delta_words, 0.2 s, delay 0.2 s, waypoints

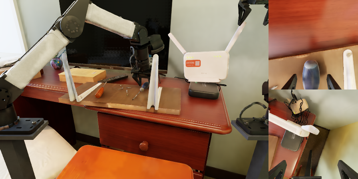R 463 -21 676, 1 89 45, 100 0 -3, 95. L 51 247 729, 13 94 30, 91 1 -41, 53. Camera 289, 0 35 94, 100 1 0

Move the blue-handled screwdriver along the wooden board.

R right 0 L left 2 down 2 near 1 tipaway 0 close 40
